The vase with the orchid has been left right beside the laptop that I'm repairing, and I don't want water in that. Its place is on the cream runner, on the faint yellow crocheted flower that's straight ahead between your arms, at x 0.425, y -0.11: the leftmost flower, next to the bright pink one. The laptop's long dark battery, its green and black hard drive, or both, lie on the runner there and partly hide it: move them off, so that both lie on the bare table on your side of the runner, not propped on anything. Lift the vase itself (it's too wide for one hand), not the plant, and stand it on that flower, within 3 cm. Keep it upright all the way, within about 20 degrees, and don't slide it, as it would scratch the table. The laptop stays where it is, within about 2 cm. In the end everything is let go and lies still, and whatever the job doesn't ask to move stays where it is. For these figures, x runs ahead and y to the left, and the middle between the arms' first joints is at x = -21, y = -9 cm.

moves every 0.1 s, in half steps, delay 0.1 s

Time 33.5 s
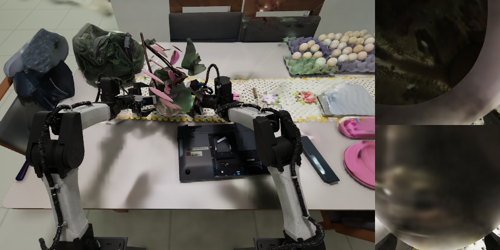C556 R498655389406522528526489596093 L467655394577540551507574433094

R444360467537456522500 L746402451535572476500
R444362465537456522500 L750400446537572478500
R444362463535456520500 L754398440537572476500
R444364461535456520500 L757398434535572476500
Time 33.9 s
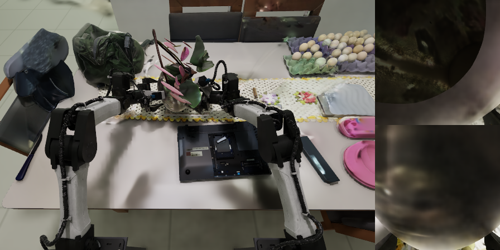C556 R506656396407521530528489595093 L475656401578539549505574433094

R444364461535454520500 L761396428535572476500
R444366461533454519500 L765394424537572476500
R440364457533454519500 L764392416537572476500
R438366453533454519500 L764390410535572476500
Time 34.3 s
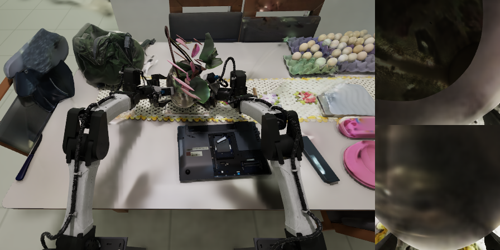C556 R515657402408521532530489595093 L485658408579539548504574433094

R430364449533452519500 L758388402535570476500
R423364445531452519500 L751388394535570476500
R411364440531450519500 L741386387535570474500
R405364436531452517500 L735386383535570474500
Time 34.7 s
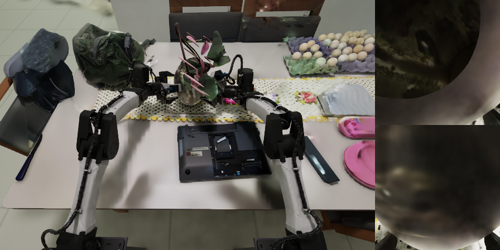C556 R523658405408521533531489594093 L492658412580539546502575433094

R397364433533452519500 L727386379535568474500
R391364431533452519500 L721386378537568474500
R387362429533450519500 L717384376537568474500
R385362429533450519500 L715384376537568474500
